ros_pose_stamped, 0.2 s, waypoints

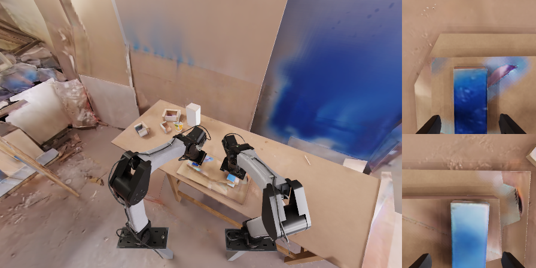R 272 -177 103, 23 -10 -97, -45 -89 -1, 68. L 351 5 101, 33 -18 -93, -46 -89 1, 58. Camera -129 -34 835, 66 2 -75, 2 -100 -1
right_pose: {position: {x: 0.2723, y: -0.1765, z: 0.1026}, orientation: {x: 0.965, y: -0.231, z: 0.122, w: 0.023}}
right_gripper: {position: 0.0682}
left_pose: {position: {x: 0.3512, y: 0.0051, z: 0.1013}, orientation: {x: 0.954, y: -0.233, z: 0.184, w: 0.048}}
left_gripper: {position: 0.0585}

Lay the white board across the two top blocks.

right_pose: {position: {x: 0.2505, y: -0.2123, z: 0.1252}, orientation: {x: 0.979, y: -0.168, z: 0.118, w: 0.019}}
right_gripper: {position: 0.0757}
left_pose: {position: {x: 0.3366, y: 0.0294, z: 0.1300}, orientation: {x: 0.955, y: -0.234, z: 0.177, w: 0.046}}
left_gripper: {position: 0.0597}
